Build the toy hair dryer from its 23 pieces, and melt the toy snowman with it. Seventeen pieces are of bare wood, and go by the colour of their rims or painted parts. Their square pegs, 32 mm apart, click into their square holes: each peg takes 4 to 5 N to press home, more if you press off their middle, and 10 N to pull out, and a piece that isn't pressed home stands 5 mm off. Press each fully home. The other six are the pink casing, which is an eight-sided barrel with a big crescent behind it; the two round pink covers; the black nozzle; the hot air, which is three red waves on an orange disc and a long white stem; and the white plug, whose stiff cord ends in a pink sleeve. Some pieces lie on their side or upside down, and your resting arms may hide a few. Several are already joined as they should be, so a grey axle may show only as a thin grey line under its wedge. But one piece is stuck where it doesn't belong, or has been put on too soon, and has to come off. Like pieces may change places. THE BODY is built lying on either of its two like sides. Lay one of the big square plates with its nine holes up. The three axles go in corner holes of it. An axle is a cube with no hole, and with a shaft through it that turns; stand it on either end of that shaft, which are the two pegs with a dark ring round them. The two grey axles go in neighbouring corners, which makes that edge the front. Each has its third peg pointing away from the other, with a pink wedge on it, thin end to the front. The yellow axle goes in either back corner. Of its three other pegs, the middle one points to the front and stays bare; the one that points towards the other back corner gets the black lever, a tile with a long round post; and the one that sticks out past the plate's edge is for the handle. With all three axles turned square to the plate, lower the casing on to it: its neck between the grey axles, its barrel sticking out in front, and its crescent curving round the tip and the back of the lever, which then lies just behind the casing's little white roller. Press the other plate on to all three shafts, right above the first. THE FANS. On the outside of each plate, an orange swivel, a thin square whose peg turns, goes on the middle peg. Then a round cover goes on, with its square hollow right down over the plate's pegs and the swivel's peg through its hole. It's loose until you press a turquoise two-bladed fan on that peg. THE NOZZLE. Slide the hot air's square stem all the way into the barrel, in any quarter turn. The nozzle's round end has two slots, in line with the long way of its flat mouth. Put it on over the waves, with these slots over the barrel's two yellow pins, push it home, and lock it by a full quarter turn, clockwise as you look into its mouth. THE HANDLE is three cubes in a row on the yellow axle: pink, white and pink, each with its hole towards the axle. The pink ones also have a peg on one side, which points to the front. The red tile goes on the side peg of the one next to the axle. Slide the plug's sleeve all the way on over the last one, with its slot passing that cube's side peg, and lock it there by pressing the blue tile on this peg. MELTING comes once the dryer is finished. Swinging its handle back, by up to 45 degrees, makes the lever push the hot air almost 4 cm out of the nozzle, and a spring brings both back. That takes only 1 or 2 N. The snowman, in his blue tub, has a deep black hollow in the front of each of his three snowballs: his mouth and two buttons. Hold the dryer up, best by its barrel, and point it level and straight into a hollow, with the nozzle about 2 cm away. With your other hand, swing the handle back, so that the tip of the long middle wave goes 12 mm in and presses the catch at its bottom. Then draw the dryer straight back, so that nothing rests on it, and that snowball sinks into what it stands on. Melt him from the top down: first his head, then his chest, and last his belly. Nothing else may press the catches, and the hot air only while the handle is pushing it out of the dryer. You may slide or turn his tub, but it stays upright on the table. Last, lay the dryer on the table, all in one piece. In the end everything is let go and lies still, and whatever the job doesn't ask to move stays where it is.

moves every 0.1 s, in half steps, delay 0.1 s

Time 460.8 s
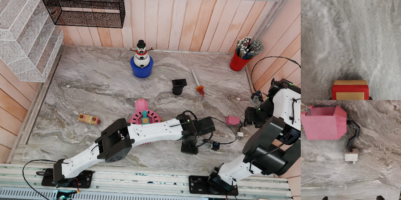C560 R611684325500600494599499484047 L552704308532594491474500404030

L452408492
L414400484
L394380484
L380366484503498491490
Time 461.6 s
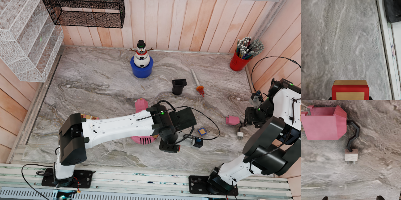C560 R611684325500600494599499484047 L522678303531595492476499403030

L349446516
L340466526
L339476530499504496490
L337482530499506496490
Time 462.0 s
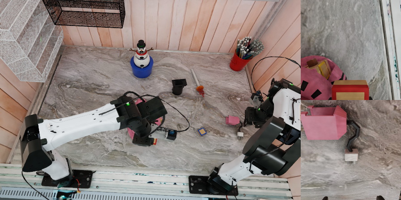C560 R611684325500600494599499484047 L500674308530595494479500402030

L338484528499510494490
L340486524499512494490
L339490520497514494490
L340490515497516496490
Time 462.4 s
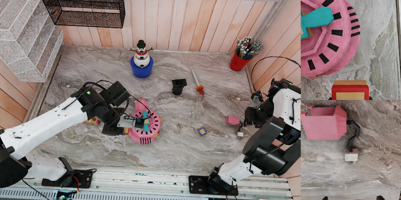C560 R611684325500600494599499484047 L473672318531595496483502401030

L342492511497518496490
L343494507495520497490
L346494504495522495490
L363500504495524495490
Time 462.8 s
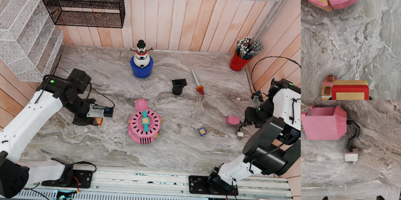C560 R611684325500600494599499484047 L441672328530595498488502401030

L384502508497526492490
L416516531499526492490
L438530549501524492490
L464546563503520493490
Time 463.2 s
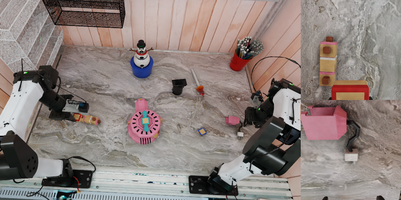C560 R611684325500600494599499484047 L423677334531595492483497402031

L478554575505514495490
L489546567510508496490
L491538556510504496490
L495526531510502496490
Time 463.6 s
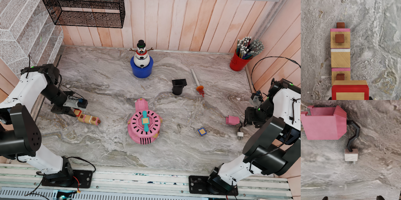C560 R611684325500600494599499484047 L420687343531594489478496403031

L499520516508502497490
L503508504
L505504493
L504500489
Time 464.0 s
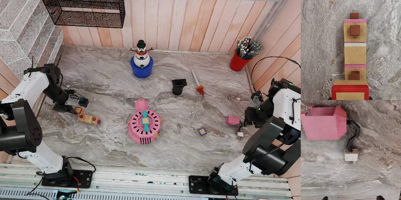C560 R611684325500600494599499484047 L419690348531595494477501403031

L505498485
L505498485495500495490
L505498483495500495490
L505498483495500495490
L505498483495500495490
L505498483495500495490
L505498483495500495490
L505498483495500495490
L505498483495500495490
L505496485495500495490
